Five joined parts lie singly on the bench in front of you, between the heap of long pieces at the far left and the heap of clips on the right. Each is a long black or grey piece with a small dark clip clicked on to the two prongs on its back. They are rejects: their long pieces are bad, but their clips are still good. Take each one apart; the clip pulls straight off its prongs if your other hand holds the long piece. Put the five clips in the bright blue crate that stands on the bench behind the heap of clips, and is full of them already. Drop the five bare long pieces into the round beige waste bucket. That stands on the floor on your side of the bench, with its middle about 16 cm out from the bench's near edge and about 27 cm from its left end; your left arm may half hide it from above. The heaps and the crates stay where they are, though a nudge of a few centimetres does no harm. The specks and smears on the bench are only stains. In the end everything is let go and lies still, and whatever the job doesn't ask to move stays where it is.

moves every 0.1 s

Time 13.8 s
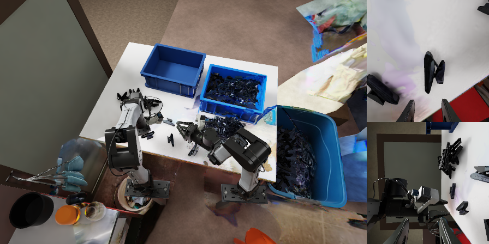C562 R491710360419503559501600497039 L446730358499600498545499411036

L494505493
L496504493
L497503494
L497503494
L497503494
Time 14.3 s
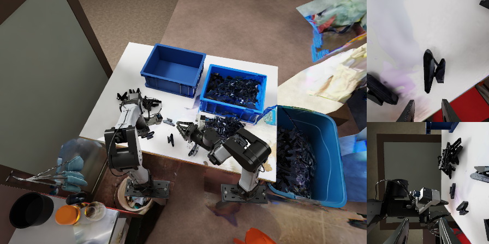C562 R491710360419503559501600497039 L445731357499600498545498411036

L498502495
hold
hold
hold
hold
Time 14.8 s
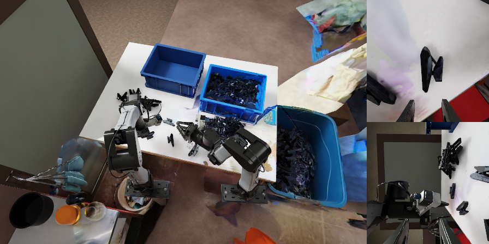C562 R491710360419503559501600497039 L445732356499600498544499410036

hold
L495507500
L491513500
L491514498499499499500
L496516497
L500517497
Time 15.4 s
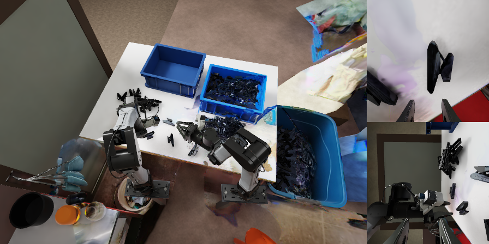C562 R491710360419503559501600497039 L442735357499600501546502411036

L502518497497500499500
L502517496496500499500
L502514496496500499500
L502514497496500499495
L502515497497500499495
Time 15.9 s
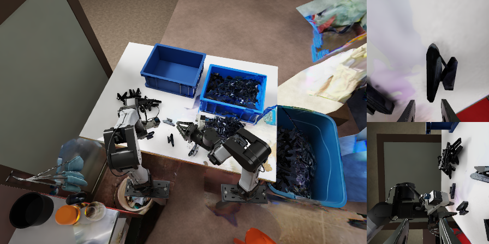C562 R491710360419503559501600497039 L442738357499600502545502411033

L502516497496500499494
L502514496496500499500
L502511497496500499500
L502508497497500499500
L502508497497500499500
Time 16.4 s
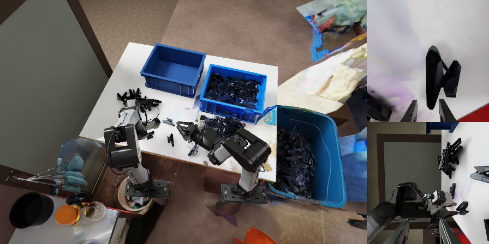C562 R491710360419503559501600497039 L442740357499600501545502411029

L502507497497500499500
L502507497497500499500
L502506498
L501504498
L501502499
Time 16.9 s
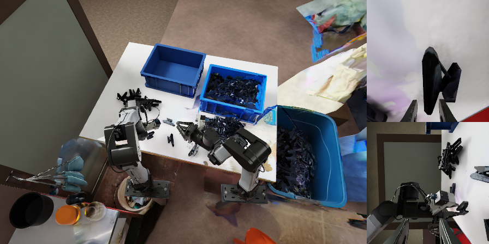C562 R491710360419503559501600497039 L442742356499600499545499411029

hold
hold
L501501500499500500495
L501501500499500500495
L501501499499500499492
L501501499499500499492
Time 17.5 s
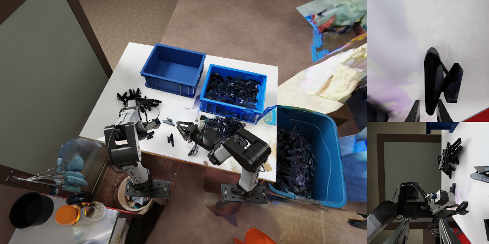C562 R491710360419503559501600497039 L442742357499600500545500411021

L501501499499500500492
L501501499499500500492
L501500499499500500493
L501501499499500500494
L501500499499500500495
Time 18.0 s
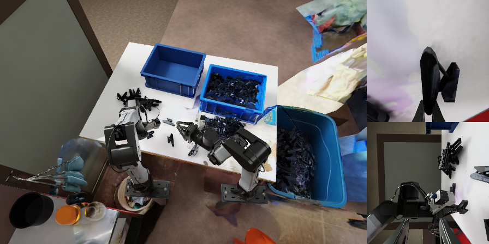C562 R491710360419503559501600497039 L442742357499600500545500411010

L500500499499500500495
L500500499499500500495
L500500499500500500495
L501487499500500500506
L502474499
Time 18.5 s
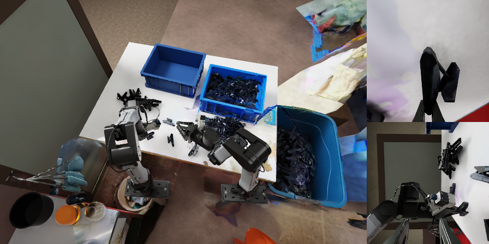C562 R491710360419503559501600497039 L442741354500600494545495411010

L509462507
L514452522509501501500
L519447526511501501500
L513458523511500501500
L518464522511499501500
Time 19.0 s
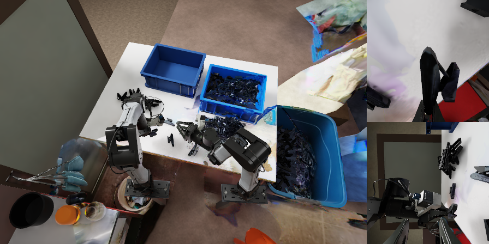C562 R491710360419503559501600497039 L448730355500600490543491410010

L526466520510499501500
L534463521510500501500
L524469520510498500500
L524470519509497500500
L527470517508497500500
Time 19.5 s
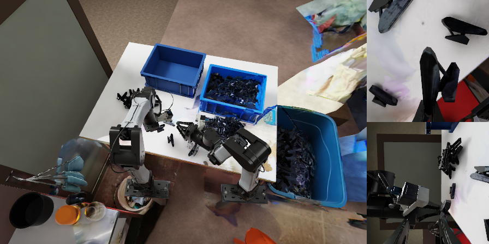C562 R491710360419503559501600497039 L459722359499600493540494409010

L530471519508499500500
L526475517507498500500
L521478515506498499500
L518480514506498499500
L515481513507498499500
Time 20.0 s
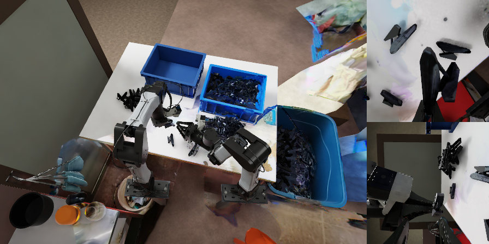C562 R491710360419503559501600497039 L469717362498600493539495408010

L513482512507498499500
L511483511506498499500
L511483511506499499500
L510484511506499499500
L510484511507499499500
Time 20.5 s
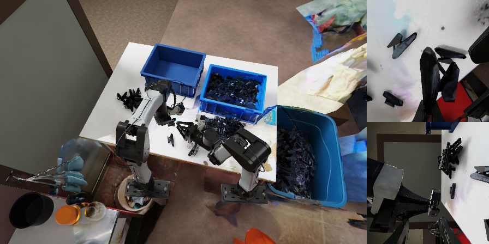C562 R491710360419503559501600497039 L473715363498600494540495408010

L509484511506499499500
L507486510506499499500
L504487510506499499500
L503488509506499498500
L503487509507500498500
L503487509507500498500
L503487509506500499500
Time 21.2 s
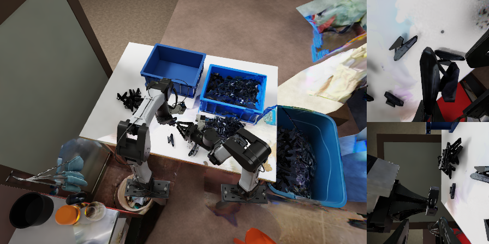C562 R491710360419503559501600497039 L474714364498600494540495408010

L502488507506500499500
L502491505505500499500
L500494501
L500494501
L500495501
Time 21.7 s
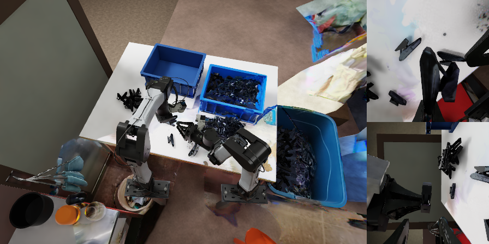C562 R491710360419503559501600497039 L474712365499600497540498408010

L500497501
hold
hold
hold
R494499504 L499500501500500500490
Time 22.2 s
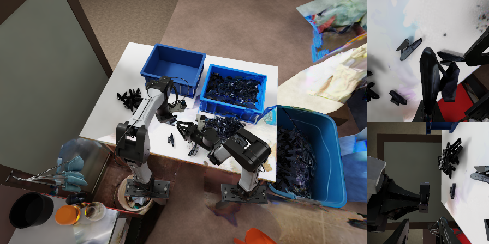C562 R491710360419503559501600497039 L475711365499600498540499408010

R488499508
R484498511
R482498512
R487500510
R491500508
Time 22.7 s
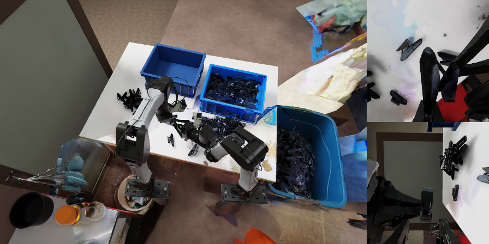C562 R486709363419502559501600498039 L475711365499600498540499408010

R494502505500501499462
R495502504499501499462
R496502503499500499486
R496500503500500500488
R496500503500500500488
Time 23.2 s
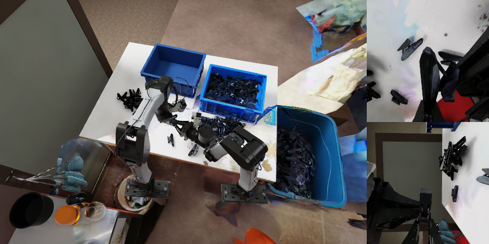C562 R486709364419503559502600498013 L474711365499600499540499408010

R496500502500500500488
R498500500
R500500497 L502501500
R503500490 L500501504
R506500483 L499501508
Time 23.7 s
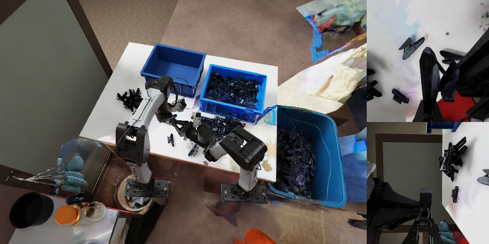C562 R485709364420502560501600498013 L474711366498600500539500408010

R510501474 L496501514
R513503466 L493503520
R521496477496498493490 L480505509499495500491
R531483494496498488490 L468508493498492501491
R529471501500498492490 L469510485497493501491
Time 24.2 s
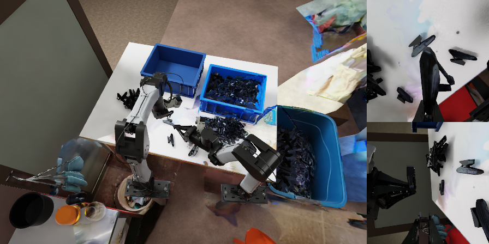C562 R492711358422517560513598489013 L468711369500600499544499410010

R528468511503497494490 L469508476498493501491
R524480517501495492490 L470506471499494501491
R527477525501495491490 L466507465499493501491
R517472517504494496490 L475506474499495501491
R516470516505494496490 L475507473498495501491
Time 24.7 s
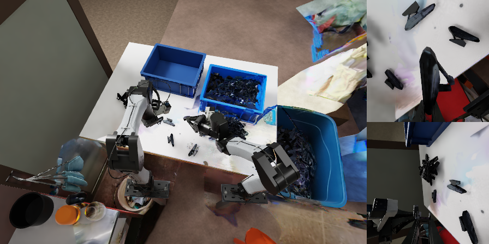C562 R503707367425532558527595482013 L458711360501600501552500415010

R519475518503494493490 L473509470498494501491
R526475525502495491490 L467511463497492501491
R518473519505495495490 L476508472498495501491
R517474520505494494490 L477508472498496501491
R520482521501494492490 L474510469497495501491
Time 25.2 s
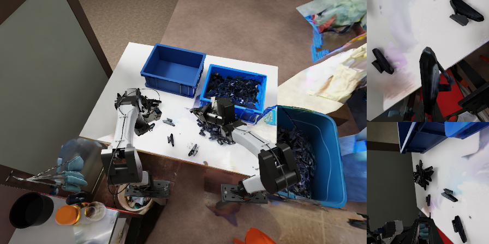C562 R512703376429545554540589478013 L448712349501600501560500420010

R526482529501495490490 L468511464497493501491
R519485522503495493490 L477509472497496501491
R518487522503495492490 L478510471497497501491
R521490523500495491490 L475511467496496501491
R528488531500496489490 L470512461496494500491
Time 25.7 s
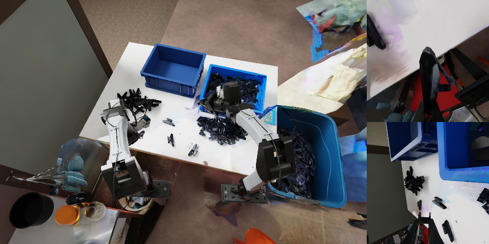C562 R521700387435558549553581474013 L437713339500600502568501427010

R521488524503496492490 L479510470496497500491
R521490525504496492490 L480510470496498500491
R523495525500496491490 L478511466496497500491
R530497532499497489490 L473512461496495500491
R524497526501498491490 L482511469496498499491
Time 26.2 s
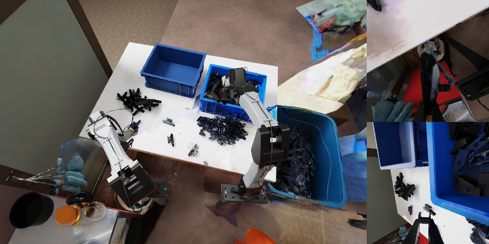C562 R529698396441568544563573473013 L427714329499600503575502434010

R523505525502498490490 L482511469496499499491
R524514524500498489490 L479512466496498498491
R529522528499499487490 L475512462496496498491
R525519522499499490490 L484511472496499498491
R523521519499499489490 L485511472496500498491
